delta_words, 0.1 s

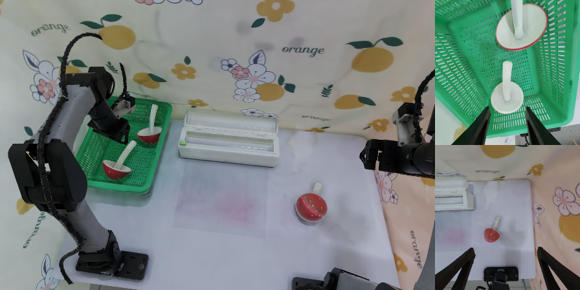R 386 549 295, 6 88 47, 99 1 -14, 93. L -312 713 455, 3 100 2, 90 -1 -43, 51. Camera 864, 0 86 52, 100 0 0

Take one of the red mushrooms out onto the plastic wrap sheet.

L right 2 down 6 away 5 tipnear 2 cw 2 tipleft 1 close 1
